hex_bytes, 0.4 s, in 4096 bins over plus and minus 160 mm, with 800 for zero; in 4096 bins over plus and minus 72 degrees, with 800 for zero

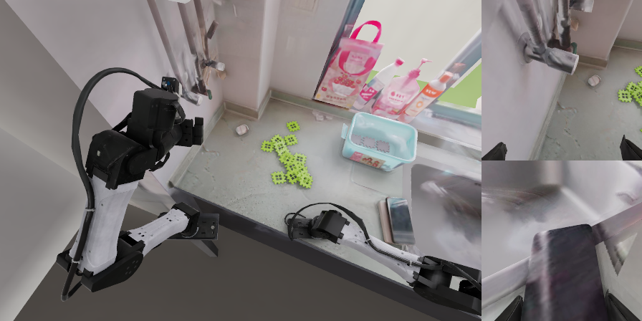R 814 814 -67, 66 53 53, 61 3 -79, 68. L -160 452 368, 6 59 80, 99 4 -11, 92. Camera 828, -1 87 49, 100 1 0

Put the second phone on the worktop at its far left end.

9A46F46A88057F880DB21800800800800800800000
